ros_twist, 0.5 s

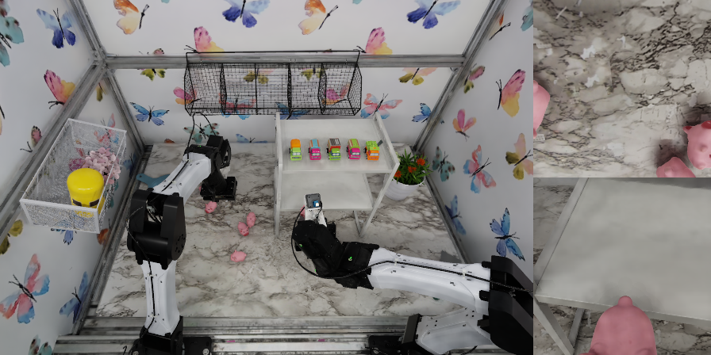R 284 -49 195, 89 11 -45, 14 -99 3, 24. L 421 192 96, 14 -16 -98, -11 -98 15, 49. Camera -126 68 872, 63 -1 -77, -1 -100 1

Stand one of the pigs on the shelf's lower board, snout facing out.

right_twist: {linear: {x: -0.008, y: 0.006, z: 0.018}, angular: {x: 0.04, y: -0.10, z: -0.09}}
right_gripper: {position: 0.019}
left_twist: {linear: {x: 0.063, y: 0.055, z: -0.008}, angular: {x: 0.16, y: -0.13, z: 0.66}}
left_gripper: {position: 0.049}
